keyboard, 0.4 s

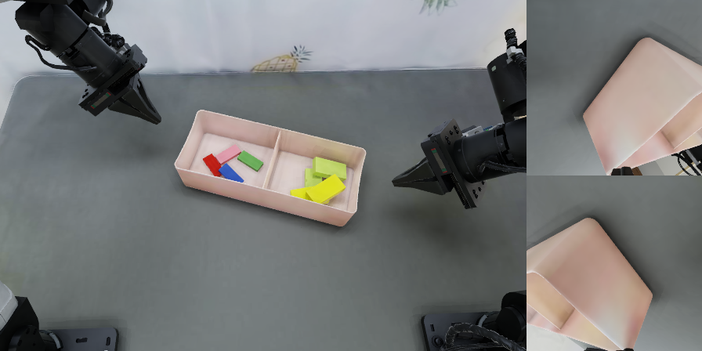R 208 455 222, -60 80 9, 50 46 -73, 0. L -160 454 326, 56 80 -24, 81 -46 37, 0. Camera 549, 2 89 45, 100 -2 0

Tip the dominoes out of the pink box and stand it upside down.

R> a12 f35 s1 L> d12 f35 s7
